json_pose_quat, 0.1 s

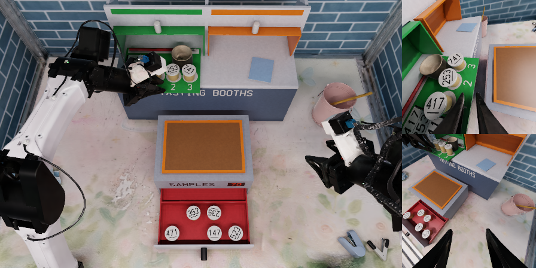R 266 -250 261, 63 44 -64, 57 -82 0, 58. L 465 110 219, 26 -77 -58, -97 -19 -18, 21. Camera 2 -4 867, 45 1 -89, 1 -100 -1
{"right": {"position": [0.266, -0.250, 0.261], "rotation": [0.127, -0.864, -0.272, -0.405], "gripper": 0.058}, "left": {"position": [0.465, 0.110, 0.219], "rotation": [0.226, 0.661, -0.593, 0.400], "gripper": 0.021}}

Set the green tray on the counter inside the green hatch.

{"right": {"rotation": [0.127, -0.864, -0.271, -0.404]}, "left": {"position": [0.468, 0.110, 0.210], "rotation": [0.221, 0.658, -0.595, 0.405], "gripper": 0.020}}
